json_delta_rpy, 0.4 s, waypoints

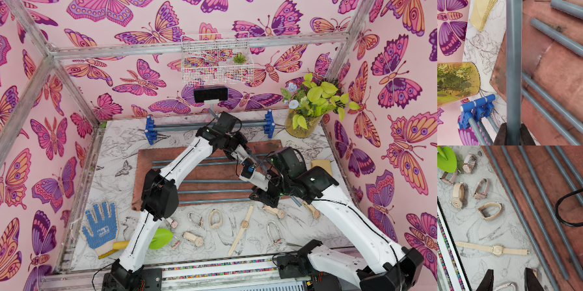R 203 -130 211, 22 55 -81, 90 -44 -5, 29. L 415 -151 138, 9 -71 -70, -35 63 -69, 12. Camera -97 1 943, 56 -4 -83, -8 -100 -1

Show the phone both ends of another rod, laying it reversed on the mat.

{"right": {"position": {"x": 12.5, "y": -1.5, "z": -20.1}, "rotation": {"roll": -2.4, "pitch": -1.0, "yaw": 3.4}, "grip": 0.32}, "left": {"position": {"x": -9.2, "y": 86.9, "z": -21.1}, "rotation": {"roll": 18.5, "pitch": 12.2, "yaw": 33.5}, "grip": 0.00}}
